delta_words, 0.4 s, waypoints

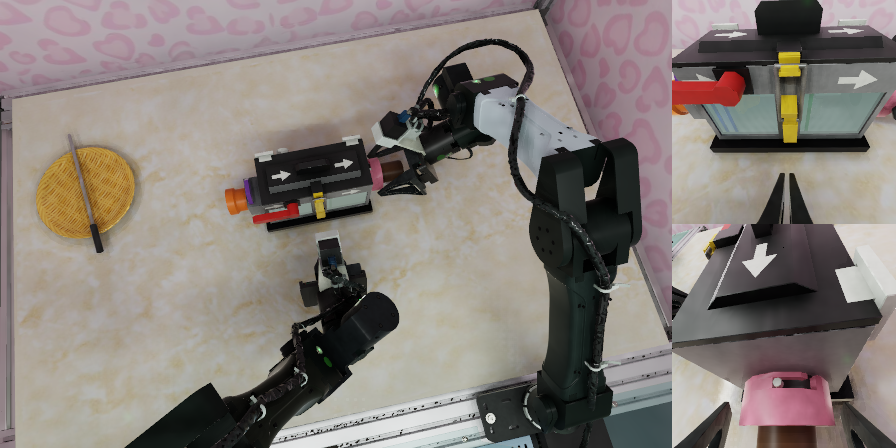R 80 712 300, -83 49 -27, -20 20 96, 78. L -14 702 163, -17 35 92, 98 0 18, 3. Camera 767, 0 96 28, 100 0 0

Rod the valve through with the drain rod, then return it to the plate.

R right 31 up 22 away 10 tipaway 0 open 1 L right 0 close 1
